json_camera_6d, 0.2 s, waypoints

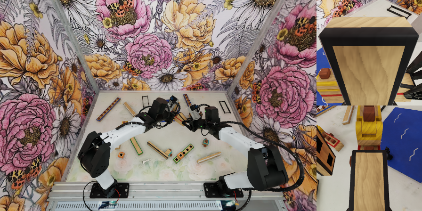R 168 101 860, -71 -3 71, 68 -31 66, 31. L 88 37 813, 61 -14 78, 70 54 -46, 31. Camera 866, 1 -64 -77
{"right": {"position": [0.168, 0.101, 0.860], "rotation": [-0.199, -0.949, -0.245, 0.679, -0.314, 0.664], "gripper": 0.031}, "left": {"position": [0.088, 0.037, 0.813], "rotation": [0.360, -0.829, -0.429, 0.703, 0.543, -0.459], "gripper": 0.031}}

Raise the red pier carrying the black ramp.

{"right": {"position": [0.167, 0.082, 0.847], "rotation": [-0.188, -0.921, -0.340, 0.668, -0.374, 0.644], "gripper": 0.000}, "left": {"position": [0.088, 0.034, 0.814], "rotation": [0.354, -0.828, -0.435, 0.710, 0.540, -0.451], "gripper": 0.000}}
